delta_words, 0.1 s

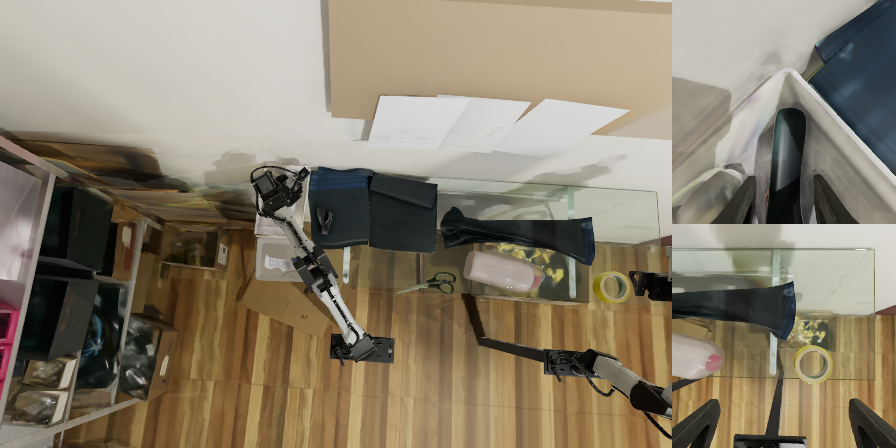R 842 1182 85, 1 88 47, 100 1 -5, 94. L -152 1474 431, 27 75 61, 69 29 -66, 41. Camera 1499, 0 98 19, 100 0 0

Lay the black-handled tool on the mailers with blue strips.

R right 0 L left 1 down 3 away 4 tipaway 1 tipleft 2 close 1
